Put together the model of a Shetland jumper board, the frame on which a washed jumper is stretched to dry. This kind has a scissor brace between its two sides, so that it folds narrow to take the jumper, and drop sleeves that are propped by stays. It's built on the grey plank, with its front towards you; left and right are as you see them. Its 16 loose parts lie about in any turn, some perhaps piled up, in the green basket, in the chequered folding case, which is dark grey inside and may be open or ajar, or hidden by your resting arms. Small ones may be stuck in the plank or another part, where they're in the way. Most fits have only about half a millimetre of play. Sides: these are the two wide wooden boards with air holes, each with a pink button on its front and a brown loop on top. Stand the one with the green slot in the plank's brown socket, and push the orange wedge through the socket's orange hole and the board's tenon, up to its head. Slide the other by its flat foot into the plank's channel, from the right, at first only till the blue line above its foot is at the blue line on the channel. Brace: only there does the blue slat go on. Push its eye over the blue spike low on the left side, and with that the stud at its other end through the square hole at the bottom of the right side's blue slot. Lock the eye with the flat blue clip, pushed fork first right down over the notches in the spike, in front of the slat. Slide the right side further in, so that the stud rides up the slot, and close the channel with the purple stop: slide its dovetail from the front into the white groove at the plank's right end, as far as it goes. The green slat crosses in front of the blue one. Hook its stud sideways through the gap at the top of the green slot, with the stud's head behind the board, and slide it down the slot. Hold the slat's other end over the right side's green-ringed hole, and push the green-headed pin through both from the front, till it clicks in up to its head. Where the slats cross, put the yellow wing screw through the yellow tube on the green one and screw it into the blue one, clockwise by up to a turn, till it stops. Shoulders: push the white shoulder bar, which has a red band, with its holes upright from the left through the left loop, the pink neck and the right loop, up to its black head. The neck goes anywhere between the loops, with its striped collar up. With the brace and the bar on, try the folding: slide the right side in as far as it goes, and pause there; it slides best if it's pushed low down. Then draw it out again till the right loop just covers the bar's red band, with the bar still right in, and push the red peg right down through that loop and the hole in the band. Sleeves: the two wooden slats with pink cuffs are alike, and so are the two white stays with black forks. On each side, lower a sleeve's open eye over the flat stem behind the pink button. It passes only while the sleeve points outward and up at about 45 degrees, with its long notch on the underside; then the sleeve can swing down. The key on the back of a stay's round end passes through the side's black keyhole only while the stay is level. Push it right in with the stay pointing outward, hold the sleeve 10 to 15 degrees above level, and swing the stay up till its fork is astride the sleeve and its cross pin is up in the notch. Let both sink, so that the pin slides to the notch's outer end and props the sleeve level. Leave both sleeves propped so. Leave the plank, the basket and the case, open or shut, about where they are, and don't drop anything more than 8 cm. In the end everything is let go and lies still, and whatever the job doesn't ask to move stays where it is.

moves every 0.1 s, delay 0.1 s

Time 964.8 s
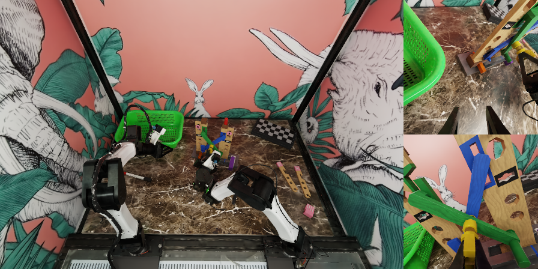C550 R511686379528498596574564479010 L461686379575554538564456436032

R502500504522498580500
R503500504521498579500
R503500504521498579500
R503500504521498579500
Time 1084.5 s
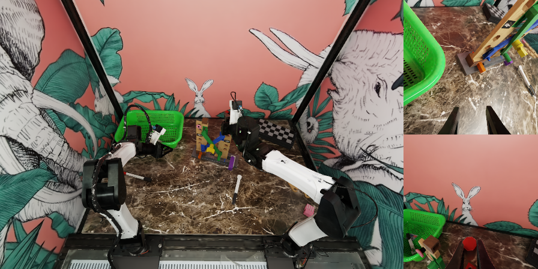C550 R527633392477509597597505522014 L461686379575554538564456436032

R499517500496500496490
R499518500496500496490
R499518500496500497490
R499517500496500497490
R499516500496500497490
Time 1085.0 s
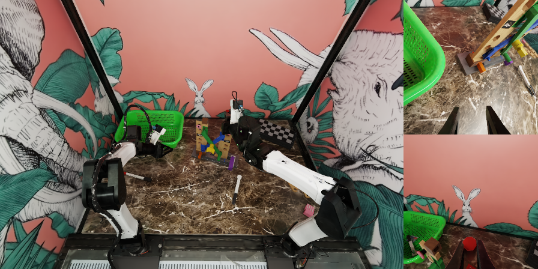C550 R527632392477509597597505522014 L461686379575554538564456436032

R499512501497500498490
R499508501
R499506501
R499504501
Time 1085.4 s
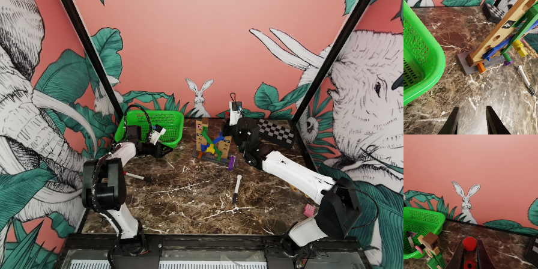C550 R527635391477512597597504523014 L461686379575554538564456436032

R499504501
R500502501
hold
hold
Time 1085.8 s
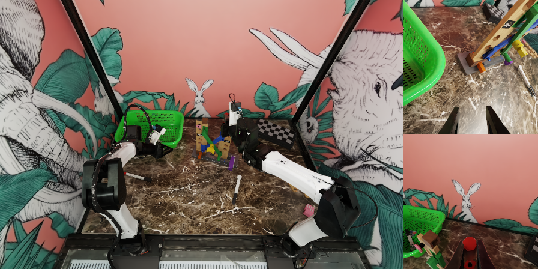C550 R527636392477513597597503523014 L461686379575554538564456436032

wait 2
R499496495499500499490
R498493490498500499490
R498493484497499497490
R500490481497499497490
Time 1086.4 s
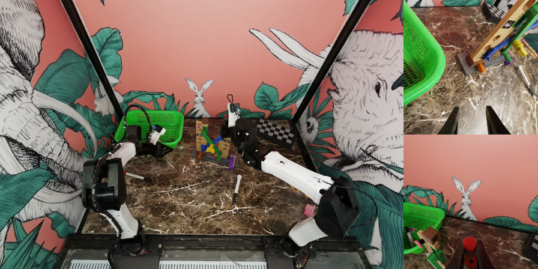C550 R526638391477516596597502523014 L461686379575554538564456436032

R504492477495499495490
R505497475494498493490
R508506471491498490490
R510511468490497488490
